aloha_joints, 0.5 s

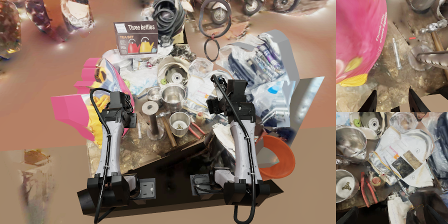R joints -7 63 76 -59 -6 -19, 294 -218 297, 71 1 -71, 18 -97 16, 83. L joints 1 69 68 -63 3 6, 275 197 203, 44 -4 -90, -10 -100 0, 40. Camera -184 29 962, 55 -2 -84, -7 -100 -2
[0.018, 1.202, 1.179, -1.104, 0.054, 0.112, 0.43, -0.126, 1.101, 1.327, -1.024, -0.099, -0.331, 0.90]

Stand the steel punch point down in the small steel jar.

[-0.052, 1.219, 0.893, -0.804, 0.019, 0.043, 0.42, -0.077, 0.953, 1.078, -0.708, -0.147, -0.485, 0.86]
